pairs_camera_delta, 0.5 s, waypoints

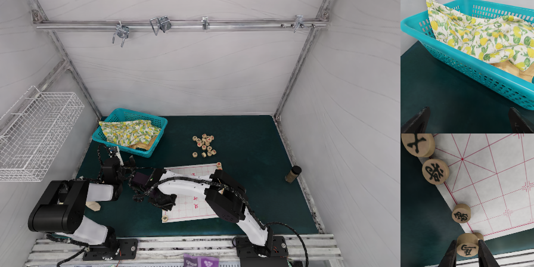R -155 313 805, -5 63 77, 94 28 -17, 25. L -391 130 926, -23 -40 89, 97 -20 16, 93. Camera 872, 0 -64 -77

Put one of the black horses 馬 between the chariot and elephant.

R: position x=-6 y=+7 z=+2 rotation rx=+0.4 ry=-0.9 rz=+0.3 grip=-5 | L: position x=+0 y=+0 z=+0 rotation rx=+0.0 ry=+0.0 rz=+0.0
